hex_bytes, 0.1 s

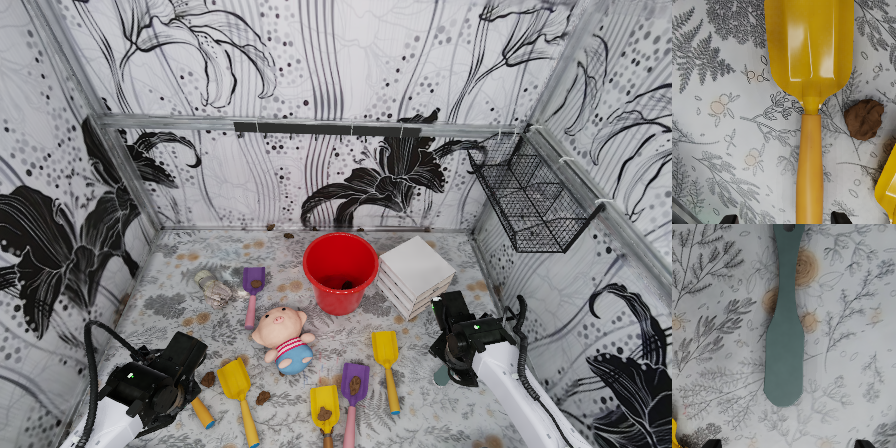R 297 753 288, 25 94 22, 67 -1 -74, 59. L -319 771 209, -25 94 23, 70 1 72, 41. Camera 893, 2 73 69, 100 -3 0

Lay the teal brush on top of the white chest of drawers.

8297BD85285982B7F85F28008008008008008008E6
